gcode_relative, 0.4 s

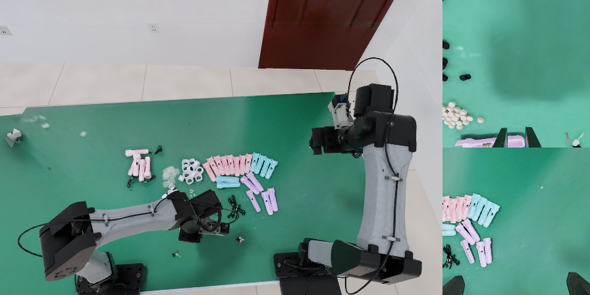R 270 -354 315, 45 1 -89, -1 -100 -2, 92. L 120 39 51, 3 -7 -100, -99 17 -4, 17. Camera -85 -31 900, 52 -3 -85, -7 -100 0

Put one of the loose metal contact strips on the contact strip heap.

T2 G91 G1 X-22.1 Y26.6 Z-1.4 A-0.4 B0.7 C8.4 S18.1
